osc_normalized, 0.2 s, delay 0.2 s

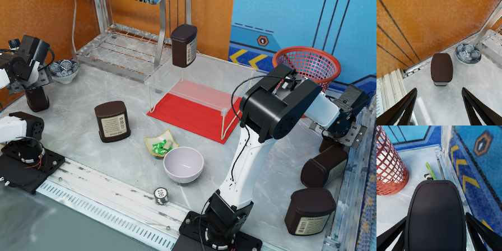R 435 -499 82, 69 -15 -71, -21 -98 0, 94. L 155 421 150, 45 66 -61, 83 -56 0, 82. Camera -437 -434 807, 66 32 -68, 44 -90 0

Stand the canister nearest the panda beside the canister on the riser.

[0.003, -0.002, 0.001, 0.000, 0.000, 0.000, -0.99, -0.001, 0.004, -0.001, 0.001, -0.004, -0.001, -0.74]
